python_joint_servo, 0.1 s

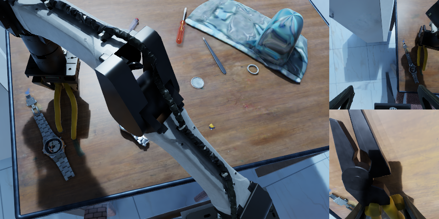R joints 38 153 147 -86 -1 51, 390 80 32, -3 -1 -100, -23 -97 2, 52. L joints 14 78 98 -84 5 10, 273 280 300, 44 2 -90, 4 -100 0, 93. Camera 41 -21 542, 41 -22 -89, -26 -96 12
right.servo_j([0.666, 2.669, 2.564, -1.501, -0.010, 0.895])
right.gripper.move(0.052)
left.servo_j([0.238, 1.355, 1.705, -1.474, 0.088, 0.180])
left.gripper.move(0.093)

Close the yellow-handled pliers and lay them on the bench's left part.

right.servo_j([0.660, 2.628, 2.538, -1.490, 0.000, 0.895])
right.gripper.move(0.012)
